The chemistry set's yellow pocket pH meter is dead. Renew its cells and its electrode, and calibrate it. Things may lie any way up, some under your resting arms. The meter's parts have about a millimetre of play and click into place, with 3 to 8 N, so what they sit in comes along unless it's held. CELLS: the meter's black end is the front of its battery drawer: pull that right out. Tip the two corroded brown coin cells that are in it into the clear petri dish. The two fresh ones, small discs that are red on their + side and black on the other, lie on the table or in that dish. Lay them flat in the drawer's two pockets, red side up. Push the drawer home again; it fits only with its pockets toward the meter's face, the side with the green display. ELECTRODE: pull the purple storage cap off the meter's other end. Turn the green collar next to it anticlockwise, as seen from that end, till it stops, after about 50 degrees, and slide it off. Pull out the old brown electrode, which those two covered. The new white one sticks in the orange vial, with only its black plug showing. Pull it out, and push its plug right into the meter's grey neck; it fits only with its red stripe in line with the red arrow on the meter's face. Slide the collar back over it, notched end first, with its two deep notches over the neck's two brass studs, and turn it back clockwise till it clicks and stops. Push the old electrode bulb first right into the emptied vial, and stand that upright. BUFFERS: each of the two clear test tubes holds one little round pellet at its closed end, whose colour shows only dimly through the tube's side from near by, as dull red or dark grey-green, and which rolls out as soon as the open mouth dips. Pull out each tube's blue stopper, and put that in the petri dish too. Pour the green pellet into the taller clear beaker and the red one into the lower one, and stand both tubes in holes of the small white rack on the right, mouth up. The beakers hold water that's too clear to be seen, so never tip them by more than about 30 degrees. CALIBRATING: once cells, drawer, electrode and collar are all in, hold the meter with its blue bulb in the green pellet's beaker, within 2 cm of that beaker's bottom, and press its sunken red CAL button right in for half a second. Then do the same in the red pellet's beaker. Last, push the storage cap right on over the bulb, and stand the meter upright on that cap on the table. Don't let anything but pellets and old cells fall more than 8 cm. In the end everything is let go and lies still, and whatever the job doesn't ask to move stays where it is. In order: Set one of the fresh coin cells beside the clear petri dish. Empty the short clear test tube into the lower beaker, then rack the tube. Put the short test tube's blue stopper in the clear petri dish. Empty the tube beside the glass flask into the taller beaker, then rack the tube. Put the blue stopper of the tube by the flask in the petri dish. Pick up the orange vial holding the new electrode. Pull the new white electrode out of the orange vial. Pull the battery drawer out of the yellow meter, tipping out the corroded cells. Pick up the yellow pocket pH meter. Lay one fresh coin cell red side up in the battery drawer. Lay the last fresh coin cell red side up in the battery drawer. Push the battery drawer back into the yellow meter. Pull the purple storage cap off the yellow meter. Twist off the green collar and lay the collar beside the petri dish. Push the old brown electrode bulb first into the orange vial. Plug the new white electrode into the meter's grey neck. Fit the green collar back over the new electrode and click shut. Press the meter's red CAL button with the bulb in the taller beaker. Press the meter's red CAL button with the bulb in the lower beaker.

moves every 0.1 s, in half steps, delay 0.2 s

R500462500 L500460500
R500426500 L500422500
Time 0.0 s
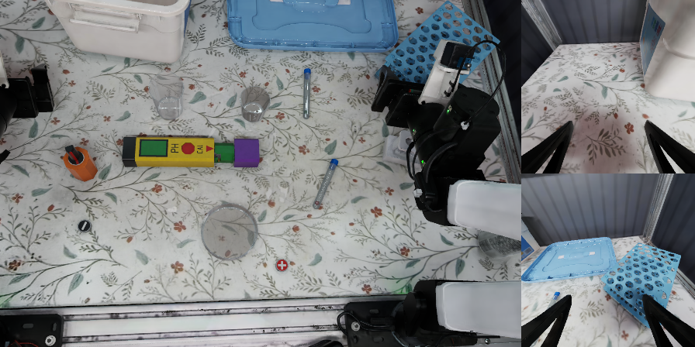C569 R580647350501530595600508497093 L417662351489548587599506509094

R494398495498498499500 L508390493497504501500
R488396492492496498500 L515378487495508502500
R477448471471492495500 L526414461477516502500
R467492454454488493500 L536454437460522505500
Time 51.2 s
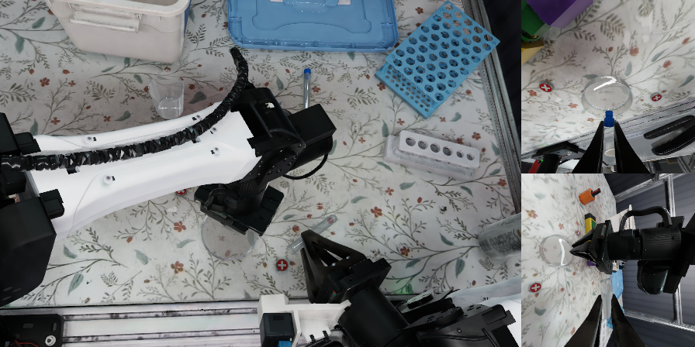C569 R529630277451537579504410544012 L508661288496599484589496454012

L506546505504502506490
L504546504504502506490
L503546504504502506490
L504544502503502508490
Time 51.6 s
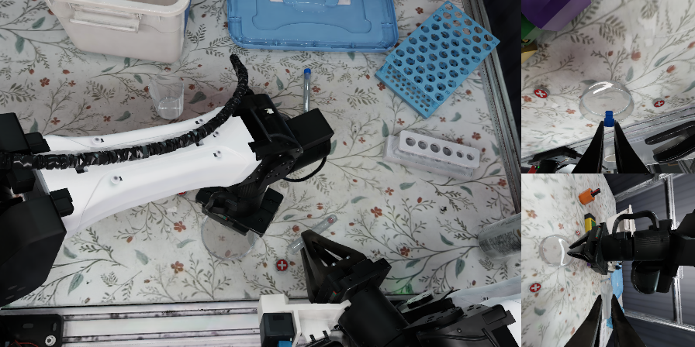C569 R529630277451536579504410544012 L509664288497599485589496454012

L504542502503502508490
L504538502503502508490
L502534501502502505490
L502532501502502505490
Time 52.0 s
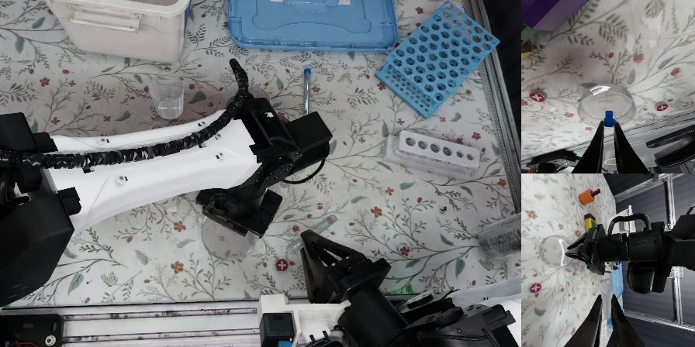C569 R529630277451536579504410544012 L509665288497599485589496454012

L500532500501502507490
L502528501502502505490
L502524501502502505490
L502516501
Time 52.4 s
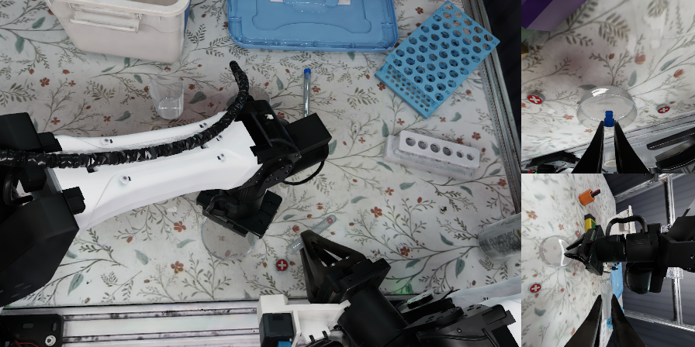C569 R529630277451536579504410544012 L509667288496599485589497454012

L502506501
hold
hold
hold
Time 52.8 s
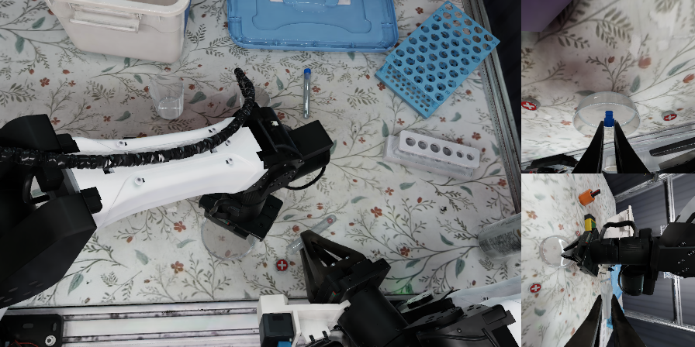C569 R529630277451536579504410544012 L509670289494599486589499453012

hold
L500500500500500500518
L500500500500500500518
L500498500500500500514
hold
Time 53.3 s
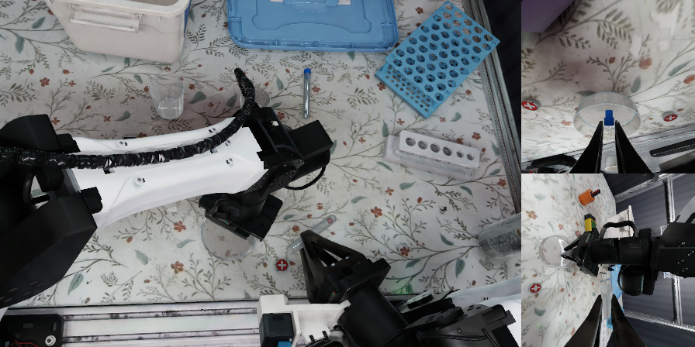C569 R529630277451536579504410544012 L509670289494599486589499454021

hold
hold
R510504494497504501490 L500476500
R519508489497510501490 L500454500
